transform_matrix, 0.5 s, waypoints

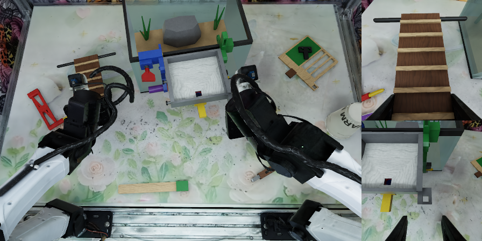R 263 -122 222, 69 14 -71, 19 -98 0, 45. L 324 267 99, 75 16 -65, 23 -97 2, 72. Camera -1 3 844, 34 2 -94, 1 -100 -2
right matrix: 0.697 0.191 0.691 0.263 0.134 -0.981 0.137 -0.122 0.704 -0.003 -0.710 0.222; gripper: 0.045
left matrix: 0.626 0.227 0.746 0.324 0.162 -0.974 0.160 0.267 0.762 0.021 -0.647 0.099; gripper: 0.072

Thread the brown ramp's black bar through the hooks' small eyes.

right gripper: 0.046
left matrix: 0.712 0.079 0.698 0.268 0.035 -0.996 0.077 0.312 0.702 -0.030 -0.712 0.118; gripper: 0.031
